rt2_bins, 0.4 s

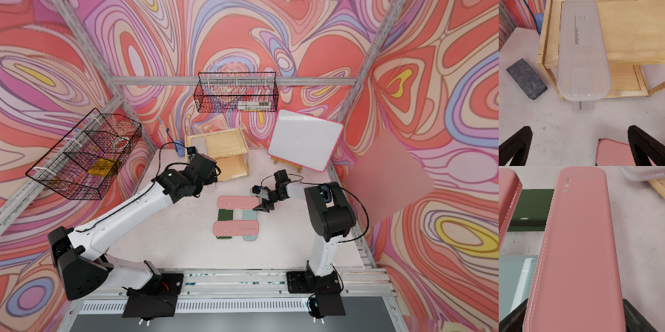R 324 -90 44, 0 81 -59, 100 -1 -2, 67. L 360 145 252, 76 18 -63, 23 -97 -1, 92. Camera -50 -58 795, 63 -1 -77, -1 -100 0

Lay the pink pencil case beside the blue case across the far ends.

0 129 128 127 128 127 128 0 135 128 124 128 128 129 0
